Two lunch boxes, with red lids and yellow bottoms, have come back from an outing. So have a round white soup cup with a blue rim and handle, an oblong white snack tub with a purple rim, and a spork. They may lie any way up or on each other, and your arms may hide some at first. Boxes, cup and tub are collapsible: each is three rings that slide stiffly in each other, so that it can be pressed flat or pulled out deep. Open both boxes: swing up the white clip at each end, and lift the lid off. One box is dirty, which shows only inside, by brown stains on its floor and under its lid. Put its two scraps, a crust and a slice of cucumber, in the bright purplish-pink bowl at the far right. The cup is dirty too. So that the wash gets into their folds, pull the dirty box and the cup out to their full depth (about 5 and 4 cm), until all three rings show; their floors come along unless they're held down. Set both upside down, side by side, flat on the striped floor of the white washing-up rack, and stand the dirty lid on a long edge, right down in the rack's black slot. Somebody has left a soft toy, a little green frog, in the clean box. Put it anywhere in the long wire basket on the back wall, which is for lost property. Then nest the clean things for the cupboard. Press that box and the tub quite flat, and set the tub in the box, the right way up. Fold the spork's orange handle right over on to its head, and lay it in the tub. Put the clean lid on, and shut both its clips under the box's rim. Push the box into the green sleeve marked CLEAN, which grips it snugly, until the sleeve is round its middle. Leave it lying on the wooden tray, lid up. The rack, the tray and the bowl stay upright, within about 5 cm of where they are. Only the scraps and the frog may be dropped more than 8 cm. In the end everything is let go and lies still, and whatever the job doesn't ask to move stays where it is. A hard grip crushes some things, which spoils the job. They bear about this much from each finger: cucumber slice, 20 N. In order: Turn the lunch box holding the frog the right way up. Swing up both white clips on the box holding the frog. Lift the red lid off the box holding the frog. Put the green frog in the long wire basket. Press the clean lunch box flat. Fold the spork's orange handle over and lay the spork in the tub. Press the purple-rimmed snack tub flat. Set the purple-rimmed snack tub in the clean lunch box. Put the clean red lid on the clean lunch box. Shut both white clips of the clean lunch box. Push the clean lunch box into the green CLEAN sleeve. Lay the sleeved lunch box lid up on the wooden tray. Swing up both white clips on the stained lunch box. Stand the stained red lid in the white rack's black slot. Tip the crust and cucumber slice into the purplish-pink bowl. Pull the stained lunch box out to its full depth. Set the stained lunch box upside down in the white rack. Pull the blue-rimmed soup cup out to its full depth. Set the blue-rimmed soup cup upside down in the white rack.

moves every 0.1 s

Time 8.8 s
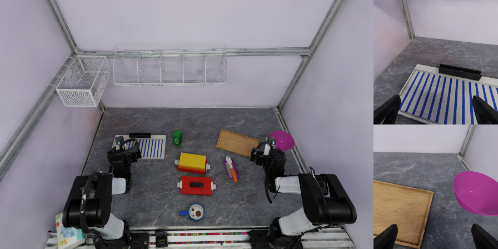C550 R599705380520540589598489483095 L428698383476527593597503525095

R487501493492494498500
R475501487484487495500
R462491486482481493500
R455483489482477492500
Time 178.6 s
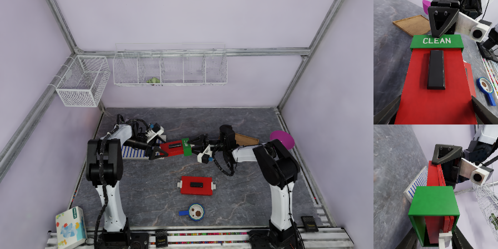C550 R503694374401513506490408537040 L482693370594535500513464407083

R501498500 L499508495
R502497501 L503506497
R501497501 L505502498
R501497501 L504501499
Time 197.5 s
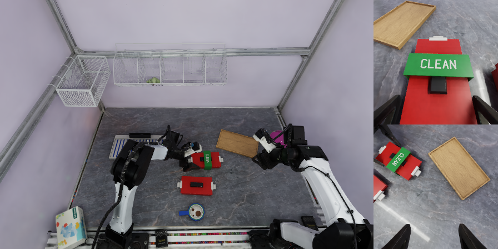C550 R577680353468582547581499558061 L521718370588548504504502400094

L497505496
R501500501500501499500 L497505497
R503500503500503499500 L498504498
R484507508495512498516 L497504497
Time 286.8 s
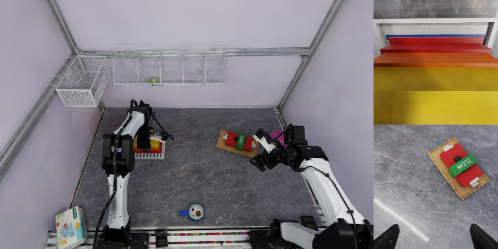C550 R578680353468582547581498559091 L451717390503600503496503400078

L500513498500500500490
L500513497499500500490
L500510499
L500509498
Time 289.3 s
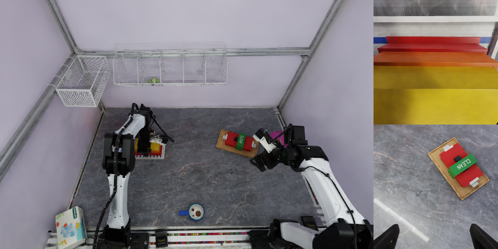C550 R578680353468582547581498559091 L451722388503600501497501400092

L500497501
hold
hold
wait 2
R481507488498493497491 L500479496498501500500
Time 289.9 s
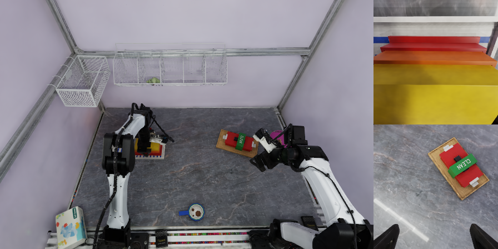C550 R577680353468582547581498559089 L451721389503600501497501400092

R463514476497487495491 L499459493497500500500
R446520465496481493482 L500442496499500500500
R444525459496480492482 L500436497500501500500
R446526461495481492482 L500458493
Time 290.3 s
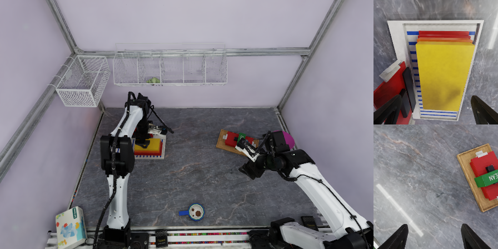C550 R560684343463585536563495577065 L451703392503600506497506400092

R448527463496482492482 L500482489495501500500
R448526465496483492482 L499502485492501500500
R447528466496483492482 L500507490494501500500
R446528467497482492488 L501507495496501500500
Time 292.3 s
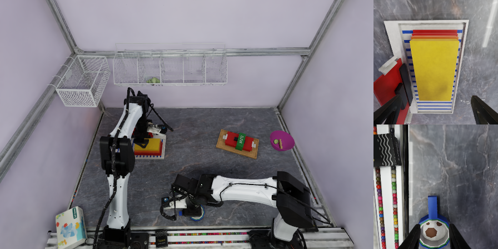C550 R501710305473596499491499600036 L451701389503600501496501400092

R504506497
R503505499
R502503500
hold
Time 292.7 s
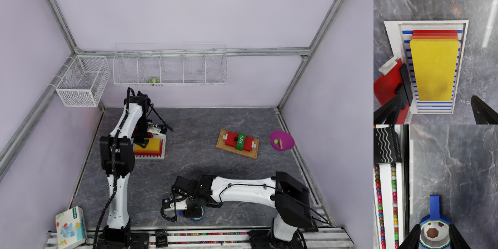C550 R502711305475597499491499600036 L451701389503600501496501400092

hold
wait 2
R496507501500499502500
R492514501500498503500
R492514501500499503500
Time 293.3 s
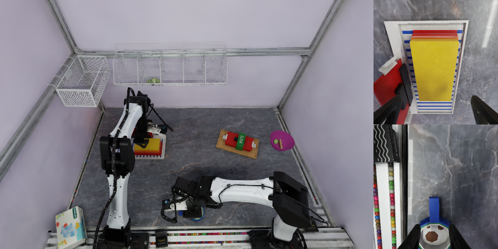C550 R502714305475597499490498599036 L451701389503600501496501400092

R493514500
R493510500500500502500
R494510499
R495508499
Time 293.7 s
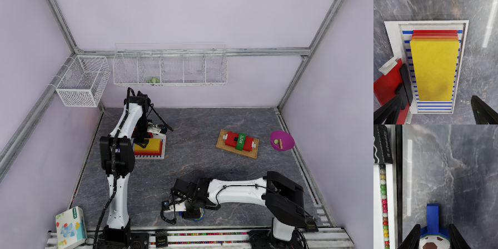C550 R501718305474597499490498599036 L451701389503600501496501400092

R496507498
R496506498499500500500
R496508498
R497509498
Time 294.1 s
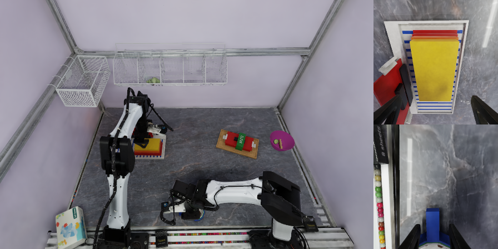C550 R500721305475597499489498599036 L451701389503600501496501400092

R496507498
R497504498
R498502498
R498500498
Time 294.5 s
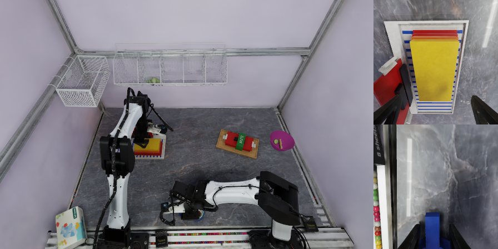C550 R500722305474597499489498599036 L451701389503600501496501400092

R498500498
R499500498
R499500498
R499500498
hold
R500500499499500500492
R500500499499500500492
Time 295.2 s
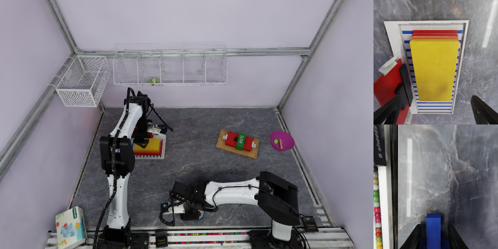C550 R500722305474597499489498599030 L451701389503600501496501400092

R500500499499500500484
R500500499499500500484
R500499499499500500485
R500499500500500500489
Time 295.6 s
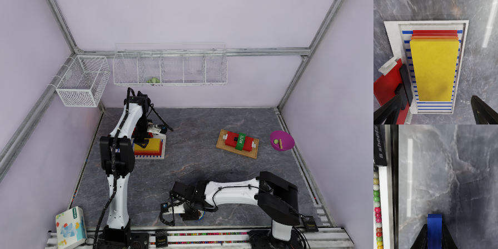C550 R500723305474597498489499599015 L451701389503600501496501400092

R500499500500500500493
R500499500500500500494
R500499500500500500494
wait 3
R501482499499500500490 L502500504502498499500
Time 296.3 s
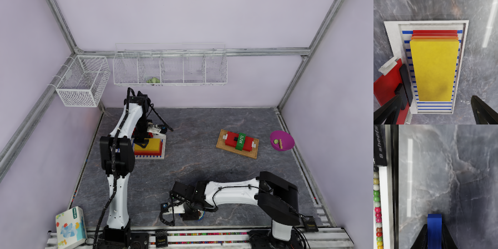C550 R500723304474597498489499599015 L451701389503600501496501400092

R502465498498500500490 L503500507503498498500
R502446509494506513490 L514491505510488490500
R500432521490512527490 L524481501516478483500
R508428532487518536490 L533469494519470476500
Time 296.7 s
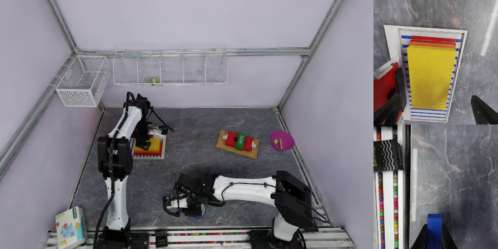C550 R501709307463593494496505600015 L454702386510599505507505400092

R513435537485520538490 L538455498523466471500
R512440535484519540490 L543453499522466466500
R509439533484518541490 L545457498518468463500
R508434534486518543490 L546459497513470459500
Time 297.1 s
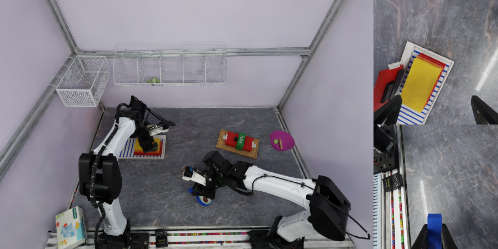C550 R508694320432573495518523596015 L465690379532591528541514410092

R508428535487518545490 L547458497511472456500
R509427535489517545490 L548454495508476453500
R511427535490516544490 L549450493506479451500
R511430532492515540490 L551445492502484450500
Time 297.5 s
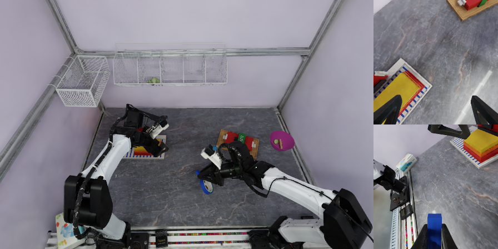C550 R514679332410543506528546584015 L478681373556571542565495424092

R512432529493514538490 L551443490500489448500
R512434526495513536490 L551441487496495448500
R514435525496513534490 L550441484493499449500
R516435526497514534490 L550438481490506451500
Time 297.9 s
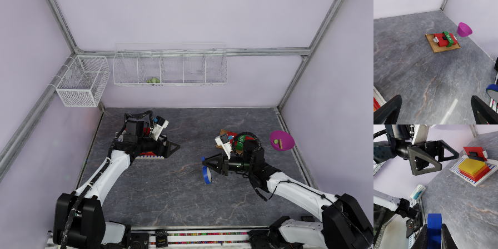C550 R517667341403517518525565571015 L492669366579544543561458432092

R519433526497515534490 L549437478488510453500
R522432529496518536490 L547437475485516458500
R526432534493521537490 L545439473484519461500
R526440535492522535490 L545442472482523467500
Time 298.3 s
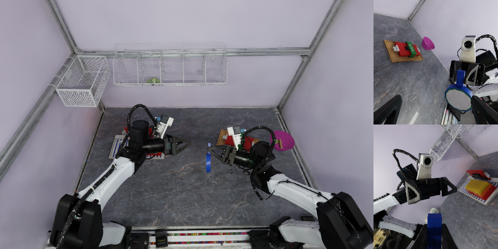C550 R522653349406493532515579559015 L506655358595516527530427439092

R526445534492521533490 L545452471480525473500
R524451529494519529490 L544466480485520482500
R523455526496518526490 L543474489492513489500
R520461518500514519490 L528476498499506493500
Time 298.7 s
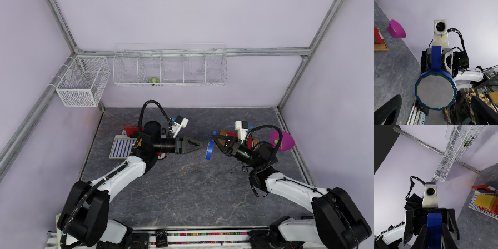C550 R526646357415480548505589546015 L520650349600505505507412453092

R516466511504511514490 L515477504504501494500
R513470506507508510490 L504481508505498495500
R510471504509507508490 L502484509506497496500
R510473503509506507490 L502486509506497497500
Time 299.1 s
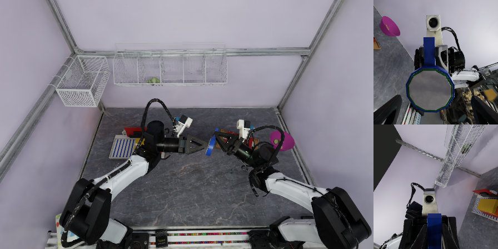C550 R528644359418477552502590543015 L522648349600503503504412453092

R509474502509506506490 L502486509506497497500
R507476501509505505490 L502488508505498497500
R505480500508503504490 L501492505504499498500
R504484499506502503490 L501497503
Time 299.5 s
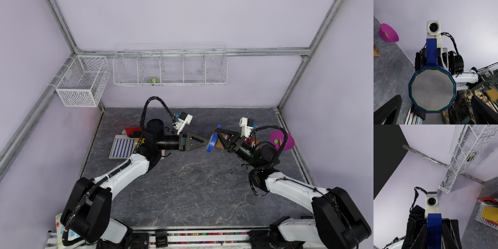C550 R529639360421470554500588548015 L522645350600500505503414449092

R502491498504501501490
R501498499
hold
hold
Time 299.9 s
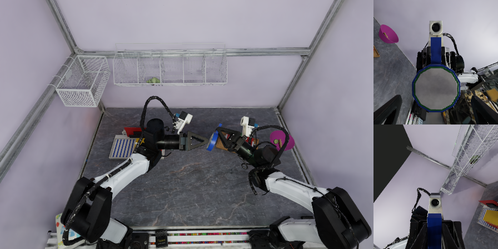C550 R530637360422468554499587550015 L523644350600500505502414449092

hold
L504500501500498499500
L507500502500496499500
L508500502499496498500
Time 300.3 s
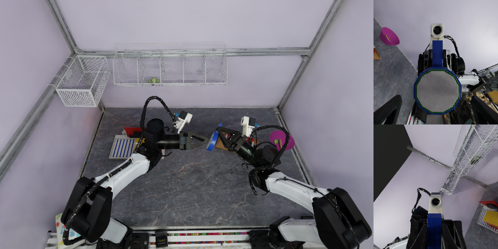C550 R530637360422468554499586551015 L523644351600499507503415448092

R499502500 L509501500
R499502500 L509503499
R499502500 L507504499
R499502500 L507503499
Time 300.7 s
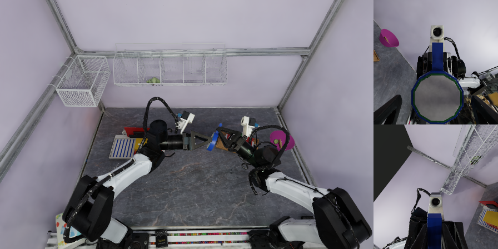C550 R530637360422468554500586551015 L526644352600498509503414449092

R499502500 L508503499499500501500
R499502500 L507502499
R499502500 L505501499
R499502500 L502501499
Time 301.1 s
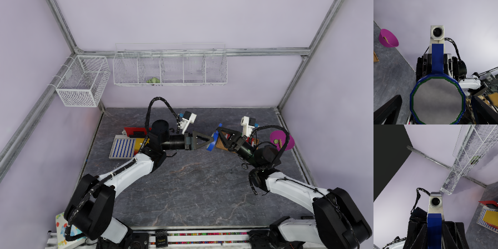C550 R530637360422468554500586551015 L527644352600498509503414449092

L502502498
L502502498
L501502498
hold
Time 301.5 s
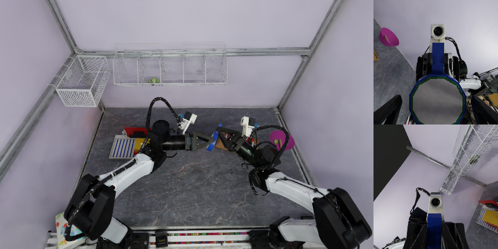C550 R530638360422469554500587550015 L528645351600499509504414450092

hold
hold
hold
hold
L500499500500500500491
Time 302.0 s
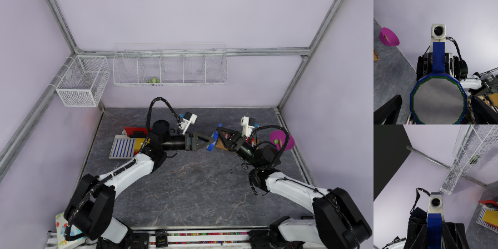C550 R530638360422469554500587550015 L528645351600499509504414449091

L500499499500500500491
L500499499500500499482
L500499500500500499482
L500499499500501499482
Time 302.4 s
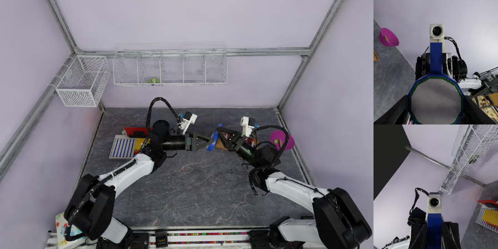C550 R530638360422469554500587550015 L528645351600499509504414449070

L500500500499500500482
L500500500499500500491
L500500500499500500491
L500500500499500500491
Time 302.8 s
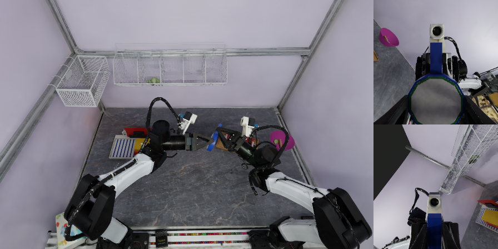C550 R530638360422469554500587550015 L528645351600499509504414449070

hold
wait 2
R501499500500500501516
R501499500500500501516
R500499499500499500513
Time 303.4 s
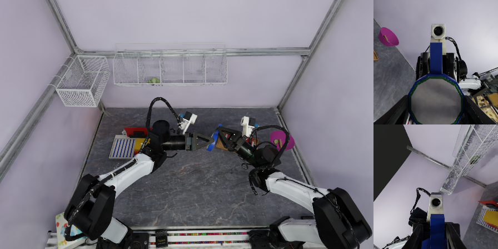C550 R530637360422468554500586551030 L528645351600499509504413450070

hold
R500502501
R500503501
R500503502
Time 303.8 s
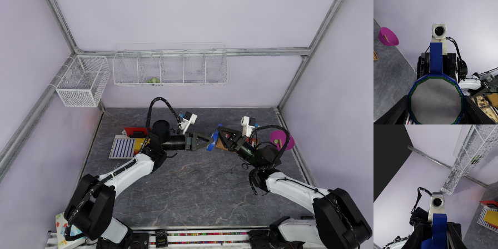C550 R530637359422468553499586551030 L528645351600499509504413450070

R500503502
R499502501
R499502500
R505508492499497498492
